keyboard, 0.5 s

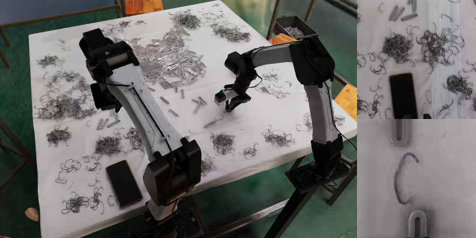R 212 828 805, -29 94 -16, -55 -3 83, 12. L -169 533 540, -15 88 44, 94 -1 33, 12. Camera 847, 0 74 67, 100 0 0

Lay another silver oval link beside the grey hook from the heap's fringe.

R> d1 f8 s1 k1 l1 x6
